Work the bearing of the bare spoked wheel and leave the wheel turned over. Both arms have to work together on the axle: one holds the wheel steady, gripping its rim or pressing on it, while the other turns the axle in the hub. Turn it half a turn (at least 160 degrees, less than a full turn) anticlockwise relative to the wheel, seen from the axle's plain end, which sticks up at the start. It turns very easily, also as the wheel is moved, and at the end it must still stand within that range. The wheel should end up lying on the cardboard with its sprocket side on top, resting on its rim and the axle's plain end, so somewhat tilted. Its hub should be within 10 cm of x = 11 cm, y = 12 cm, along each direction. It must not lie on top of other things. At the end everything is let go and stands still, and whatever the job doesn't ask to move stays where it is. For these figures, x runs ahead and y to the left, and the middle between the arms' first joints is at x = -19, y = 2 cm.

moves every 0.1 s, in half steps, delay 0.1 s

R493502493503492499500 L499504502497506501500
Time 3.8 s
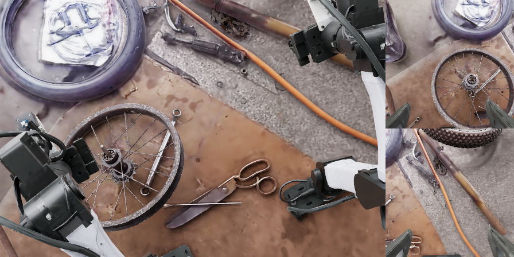C577 R557732351479587544590499544092 L434733287477588542589501546092

R484504485506486499500 L501508503494510501500
R468506472514472497500 L501516506492520502500
R454504461521460497500 L502520508489530502500
R451506451524452496500 L502524508489536502494
R449510450525450495500 L503524509489540502494
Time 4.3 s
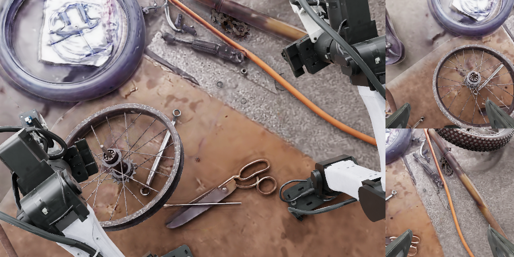C577 R552734345473584547582494557092 L433736288480590539593505536089

R447514449525450495500 L505522508490542501493
R446518448523450494500 L505522508490542501500
R448520447525452495495 L503522509493542500495
R448522447525452495495 L503520509494542501500
R451524447525454495500 L505522508494542501495
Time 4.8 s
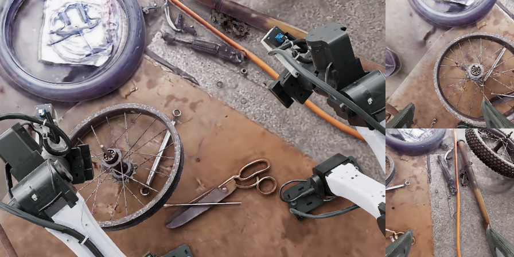C577 R540738334458577548559483579088 L434741290489593535599507512081

R453524448527456496500 L506522509496544500500
R456526447527456496500 L506522509494544498494
R457526448528458494500 L506522509497544498500
R457528448529458495500 L506520509498542499495
R456530450530460498500 L506518509499542497500
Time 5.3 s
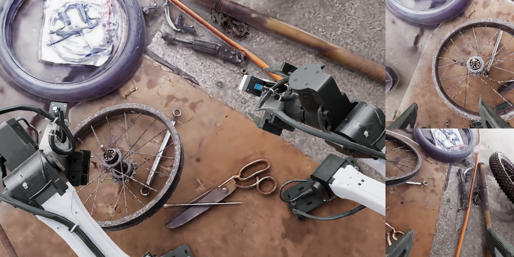C577 R529743322441568544531468590088 L434746291498595532599507487073

R459532449530462498495 L507520507500544496495
R459530449532462499495 L506522509500544496500
R459532449532462499500 L506520509502544497495
R461534451532462502500 L509520508503544495500
R461534451532464502500 L507520507503544495495
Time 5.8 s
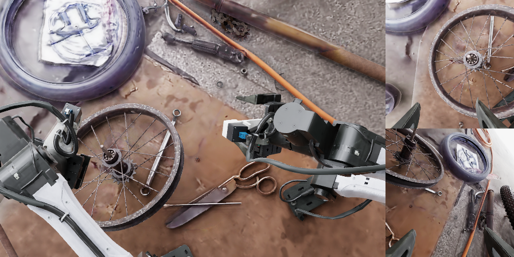C577 R518750309427558536506453588083 L435751292507596528592505462066

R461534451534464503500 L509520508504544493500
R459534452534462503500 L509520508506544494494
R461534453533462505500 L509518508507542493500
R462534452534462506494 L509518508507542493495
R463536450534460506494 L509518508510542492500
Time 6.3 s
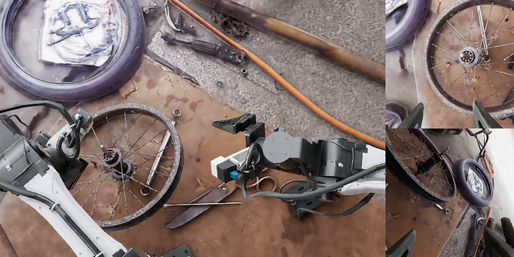C577 R508757298415547525487437577080 L436755293516595525580503440058

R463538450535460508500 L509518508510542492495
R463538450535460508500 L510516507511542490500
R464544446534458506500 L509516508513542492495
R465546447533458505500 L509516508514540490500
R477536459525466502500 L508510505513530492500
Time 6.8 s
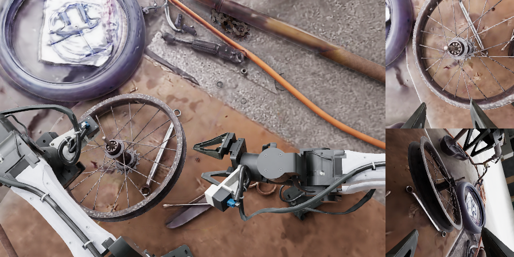C577 R499763289407534512478420556077 L437759293526594523561502421051

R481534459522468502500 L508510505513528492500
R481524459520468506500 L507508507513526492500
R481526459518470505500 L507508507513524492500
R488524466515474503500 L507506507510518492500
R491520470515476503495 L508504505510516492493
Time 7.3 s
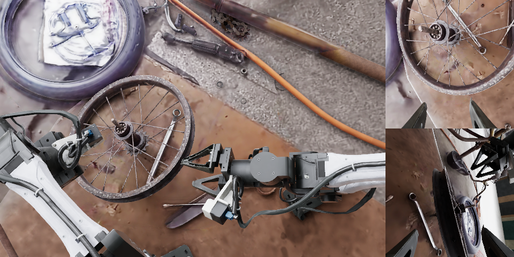C577 R495767285404529502475414545077 L438761294531592522550504413051

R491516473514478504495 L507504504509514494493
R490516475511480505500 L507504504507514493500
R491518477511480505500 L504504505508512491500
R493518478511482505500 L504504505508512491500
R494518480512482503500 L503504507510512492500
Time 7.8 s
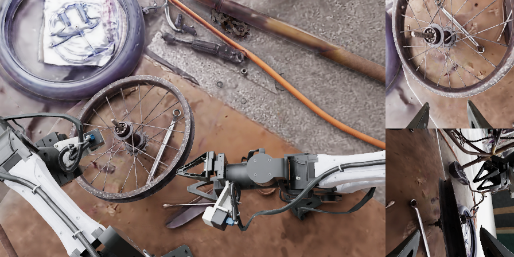C577 R492769281403525494475411537073 L438763294535591521542505409045

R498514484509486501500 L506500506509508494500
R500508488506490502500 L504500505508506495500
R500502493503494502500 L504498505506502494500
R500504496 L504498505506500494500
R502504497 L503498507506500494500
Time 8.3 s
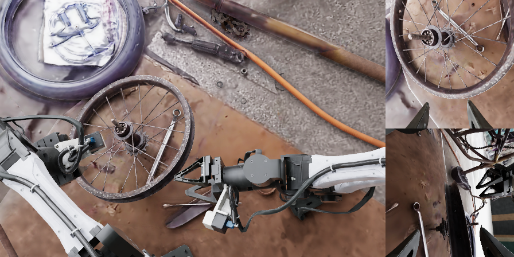C577 R492771280404526491473410533073 L439763294536591521539506408045

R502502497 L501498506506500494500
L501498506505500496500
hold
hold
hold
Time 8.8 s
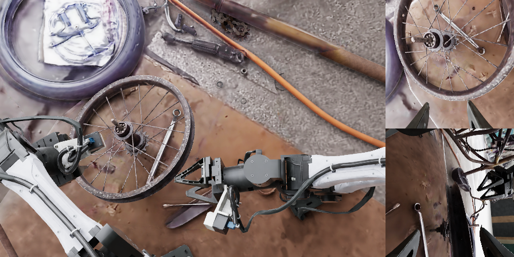C577 R492771279404525489472409532073 L439763294538590523539508408045

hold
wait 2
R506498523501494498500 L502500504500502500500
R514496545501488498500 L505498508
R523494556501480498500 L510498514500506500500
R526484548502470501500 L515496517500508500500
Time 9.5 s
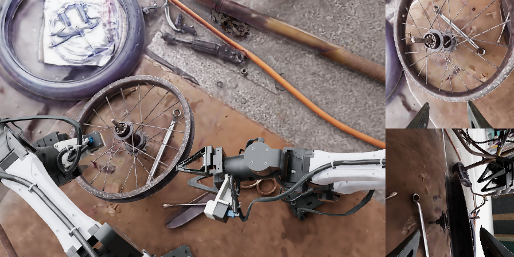C577 R494773289404528491470410533073 L439763294539589523539507408045

R515478517502470504500 L512494515502506501500
R509466508505466508500 L512490518503508502500
R505462515505468508500 L511488519503508502500
R506464528505474508500 L511488519503508502500
R501466510505476508500 L508486517503506502500
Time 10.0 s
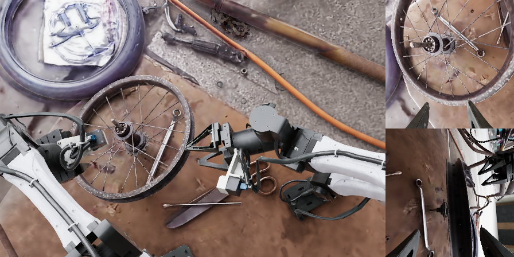C577 R498773298407530481465411530073 L441764296540589521536506407045

R501468506505478508500 L507484514503506502500
R499468509505482508500 L509484515505506503500
R499470516505484508500 L509486515505506503500
R499472513506486506500 L509486515505506503500
R497472512506486506500 L506486516504506505500
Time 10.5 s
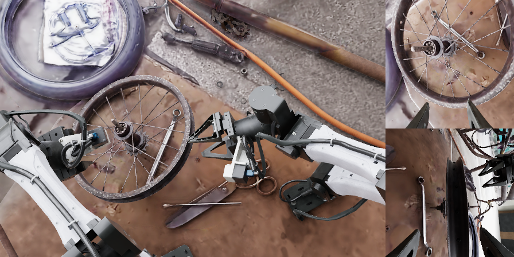C577 R500773302409530473462412528073 L442764297541589521535506406045

R497472512506488506500 L506486516504506505500
R497472515506490506500 L505486515504506505500
R499472513505490508500 L505488515502504504500
R495474508505492508500 L504488512502504504500
R493476503504492505500 L504488512502504504500
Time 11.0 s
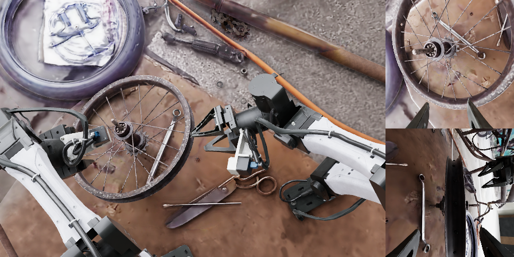C577 R501772304409530470462411525073 L442764298541589520533506406045

R492476502502494504500 L503486509502504504500
R491476503504496505500 L503486509504504505500
R492478505 L503490507
R492478505 L501494503
R493482503 L499494502
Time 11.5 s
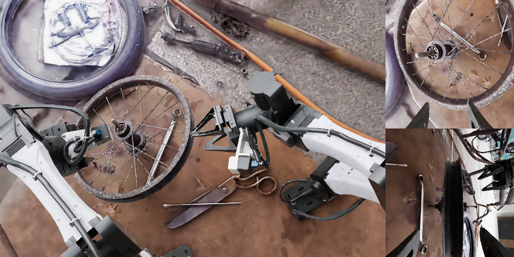C577 R501770304410529469463410523073 L443763299541589520532507405045

R497490501 L499496502
hold
hold
hold
hold
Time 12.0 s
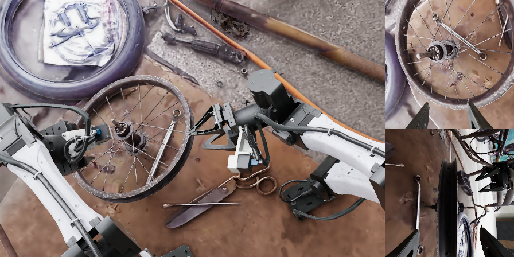C577 R500769304410529468463410523073 L443763299541589521532508405045

R481508492
R468516487
R470522488
R474528488493506493500
R474528488493506493500
R477530488492506490500
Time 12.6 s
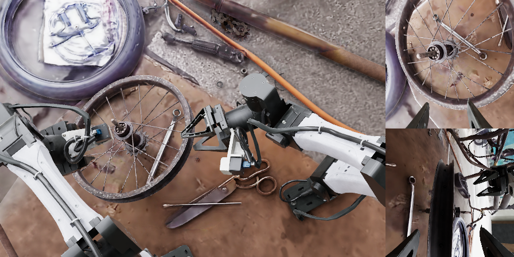C577 R494769303409526467467408519073 L443763299541589521532508405045

R480532490492508490500
R483524494495508492500
R487522494495506492500
R487522494497506493500
R483518494498506496500
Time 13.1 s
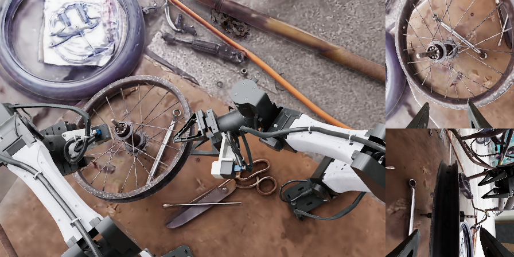C577 R491772301410528467464409521073 L443763299540589521531508405045

R483516494498506496500
R491516496496506495460
R494512498498506496460
R496510500498506496460
R496506500499504497466
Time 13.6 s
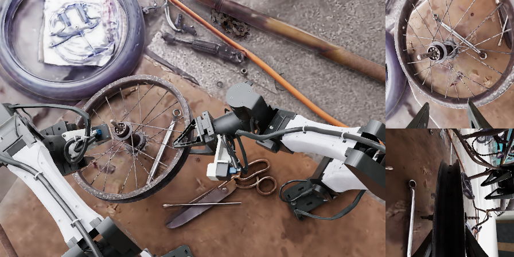C577 R489774300410528467464409522031 L443762299540589521531508405045

R497506501498504499470
R497504501498504499470
R498506499498504499470
R498506499
R499504497
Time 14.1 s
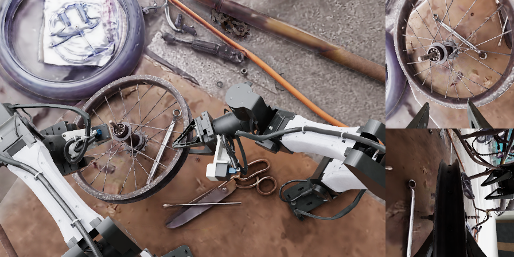C577 R489774300410528467464409522031 L443762299540589521531508405045

R501504498
R503504499
R503504499
R503504499
R503504499
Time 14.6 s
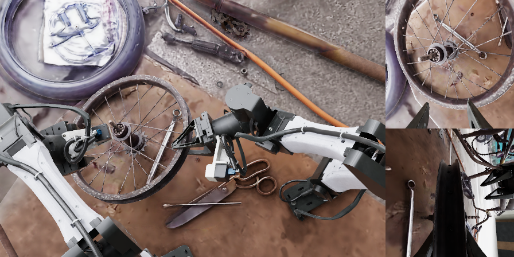C577 R489774300410528468464409523031 L443762299540589521531508405045

R503504499
R502504501
R503504499
R503504499
R502504501
R503504499
R503504499
hold
R502504501
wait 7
R494488498499502494490
R487474494498504489490
R473462487500508486490
R460452477499510487490
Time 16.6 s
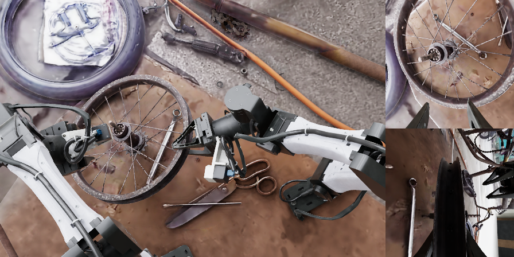C577 R488773300410534471460411520031 L443762299540589521531508405045

R455456466500514488490
R453460458503516488490
R454468453509514489490
R458474451513514492490
R469480468508510495490
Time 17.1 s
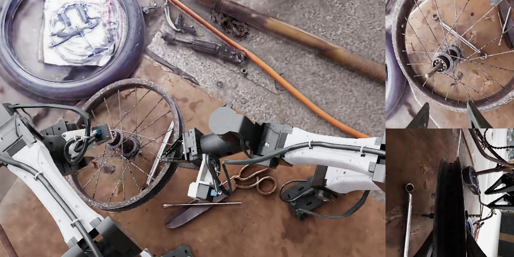C577 R482770291412545482453413514031 L443762299540589521531508405045

R474484471508508498490
R476488470513506499490
R479492467516504498490
R481490478510502499490
R485492483512500500490
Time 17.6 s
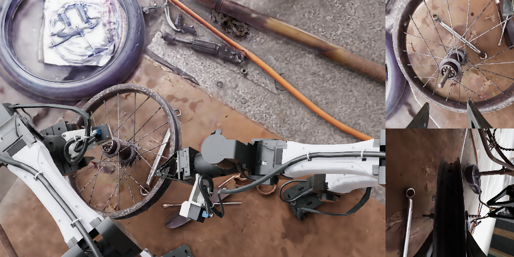C577 R480771285413548490451413508031 L443762299540589521531508405045

R486494484512498500490
R489498481513496501490
R490502482516494501490
R491506480518494502490
R494508480518494502490
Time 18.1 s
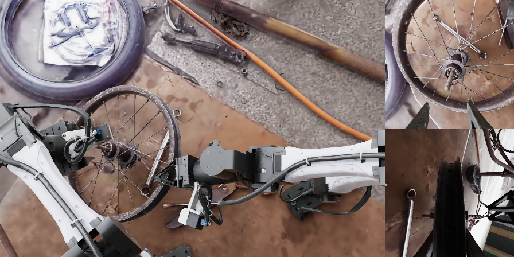C577 R480772283413549493451413503031 L443762299540589521531508405045

R494506484515494503490
R493502488512492500490
R491500492509492501490
R491498492509492501490
R491498492509492501490
R491498492509492501490
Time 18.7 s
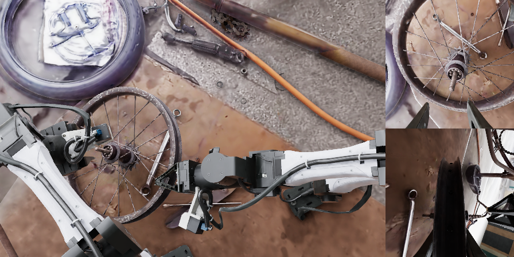C577 R480773281413549495451413500031 L443762299540589521531508405045

R493498493507494500490
R493496493504496500490
R494494494
R493492496
R493492496
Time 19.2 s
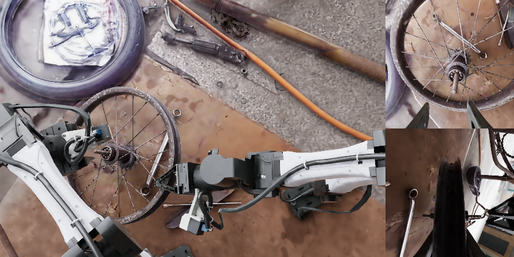C577 R480773281413549495451413496031 L443762299540589521531508405045

R493492496 L507514500495504497500
R495492497 L515528503490508493500
R497492498 L519538503485510493500
R497492498 L519548500482510491500
R497492498 L514552497480508490500
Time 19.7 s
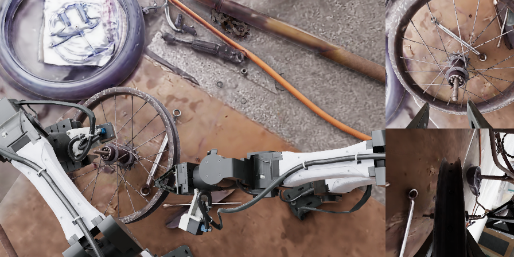C577 R480774281413550495451413496031 L446764301542589517527506404045

R497492498 L512548493482506491500
R497492498 L512544493484504492487
R498492499 L512542493487504491487
R498492499 L512544493487504491493
R498492499 L512544493487502491500
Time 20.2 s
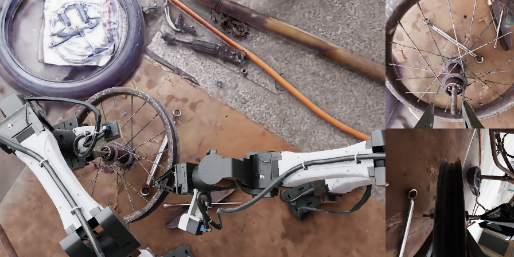C577 R480773281413550495450413496031 L448768301544589512524501403032

R498494499 L512544493487504491500
R498494499 L510538492487502491500
R498494499 L505534492487502494500
R498494499 L505530492489500495500
R498494499 L504528491490500493500
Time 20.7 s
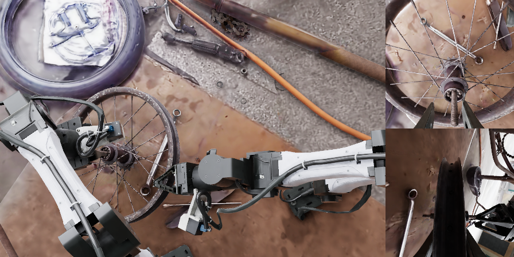C577 R480773281413550495450413496031 L449770301545589510523499403032

R498494499 L504526491490500493500
R498494499 L503526492490500493500
R498494499 L502522494492500495500
R498494499 L500514496495500497500
R498494499 L499506497
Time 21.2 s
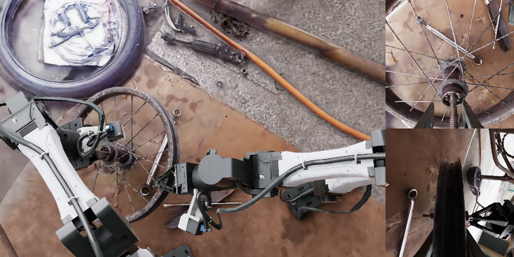C577 R480773281413550495450413496031 L449773300547588506523495403032

R498494499
R498494499
R498494499
R498496499
R500496500 L498502496
R500496500 L497502493
R500496500 L499502494500500500474
R498496499 L498500496502500501474
R500496500 L497498498502500501489
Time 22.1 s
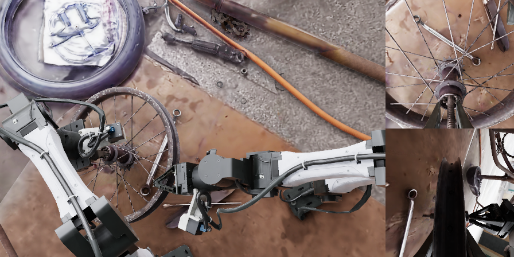C577 R480773281413550495450413496031 L450774299548588504522493403010

L497496501
L497496501
L497496501
L497496501484466499491
L497496501464432496491
L497496501445394493491
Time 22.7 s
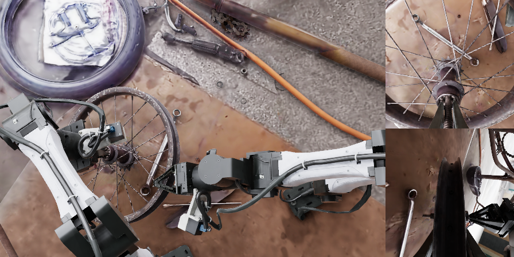C577 R480773281413550495450413496031 L450774299548588505532488406010

L497496501433370493491
L497498501424358492491
L498496499421352489491
L498496499418348490491
L498496499417346489491
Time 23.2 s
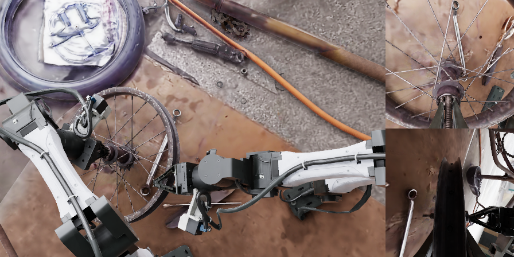C577 R480773281413550495450413496031 L449774300547588506585457469010

L499496497417346489491
L502494497418346487491
L502494497416346486491
L504494498416344486491
L506492499416344486491
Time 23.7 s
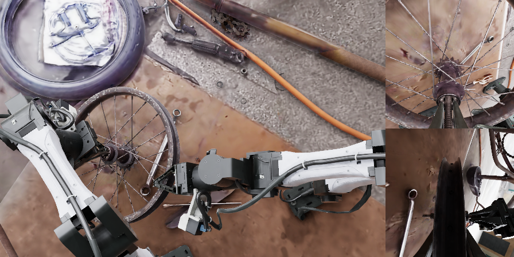C577 R480773281413550495450413496031 L448775299546588506565461566010

L507492500417344484491
L509492501419344485491
L508490503419344485491
L509490504419344485491
L508490505422344485491
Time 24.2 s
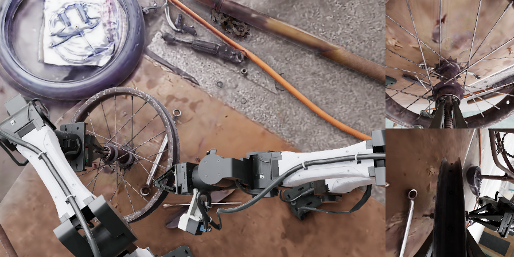C577 R480773281413550495450413496031 L447775298546589505480505598010

L510490507425350487491
L509490508429356488491
L509490508452396490491
L509490508471436493491
L509490508487464494491
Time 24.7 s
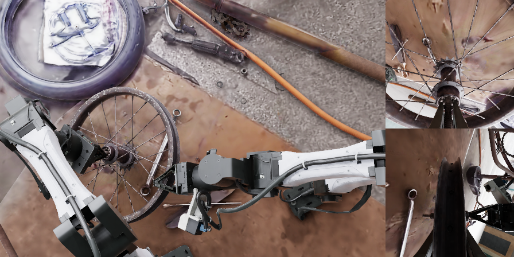C577 R480773281413550495450413497031 L448775297546589504423538552010

L506490509496480495491
L506490509498488496491
L506490509500490496491
L505490510502494497491
L505492510504496498491
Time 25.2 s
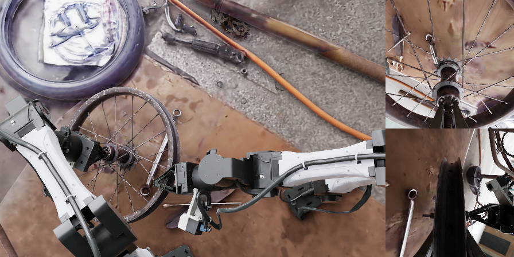C577 R480773281413550495450413497031 L448775297546589503420540544010

L505492510506498499491
L505492508507500497491
L502492504507500497514
L500494500507500497505
L501494498506502499515
